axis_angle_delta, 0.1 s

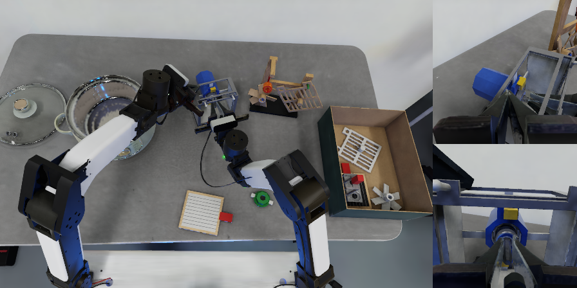R 504 -45 110, 95 30 1, 30 -95 1, 9. L 510 9 175, 67 -60 -44, -68 -73 -4, 0. Camera 15 -4 852, 42 -6 -90, -1 -100 6

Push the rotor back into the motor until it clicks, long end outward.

right position: 0.0 0.0 -0.2; rotation: -0.43 0.89 -0.13 0.3; gripper: 3.0
left position: -0.9 0.4 -2.8; rotation: 0.44 0.90 0.00 5.2
